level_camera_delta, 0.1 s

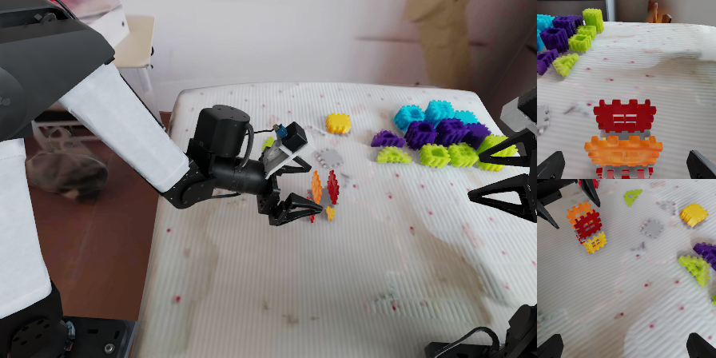R 333 333 315, -64 64 41, 54 1 84, 94. L 86 420 356, 94 34 10, 11 0 -99, 93. Camera 501, 3 75 67, 100 -3 0

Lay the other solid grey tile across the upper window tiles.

R500500500500500500501 L482478498499499506501
